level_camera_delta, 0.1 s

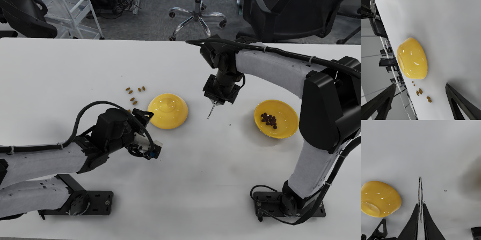R 116 630 398, -5 100 7, 90 8 -43, 7. L -120 663 324, 47 63 61, -39 77 -50, 91. Camera 715, -1 89 46, 100 1 0

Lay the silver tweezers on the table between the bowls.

R496538500494500496495 L500500500500500500501
